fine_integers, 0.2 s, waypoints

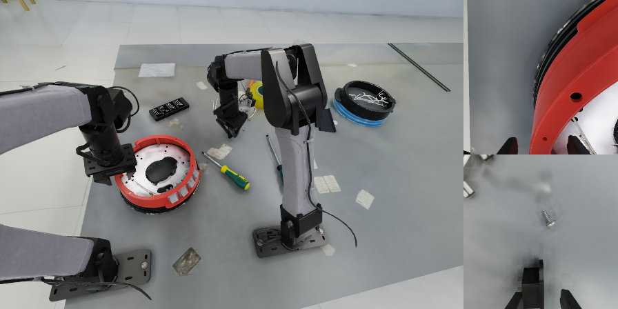R 376 -138 26, -8 -14 -99, -81 -57 15, 32. L 212 204 68, -6 13 -99, 28 -95 -14, 42. Camera -80 1 555, 55 -18 -81, -19 -98 9
37574,-13808,2637,26443,-13698,-72,3166,21183,20438,6845,-29714,-4346,624,4210

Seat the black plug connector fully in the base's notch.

38286,-13834,2530,26701,-13646,188,3178,21180,20568,6658,-29620,-4412,419,4192
